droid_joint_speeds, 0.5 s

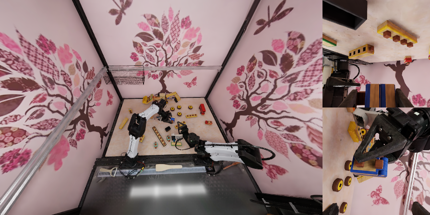R joints 61 61 12 39 38 -92, 235 -91 168, 91 38 -13, 7 17 98, 85. L joints -31 119 100 -58 48 -106, 308 -37 135, -27 -70 -66, 93 -37 1, 42. Camera -140 80 871, 64 -3 -77, -4 -100 0

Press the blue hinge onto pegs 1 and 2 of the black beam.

[0.00, 0.00, 0.00, -0.01, 0.00, 0.00, 0.07, 0.00, 0.00, 0.00, 0.00, 0.00, 0.00, 1.00]
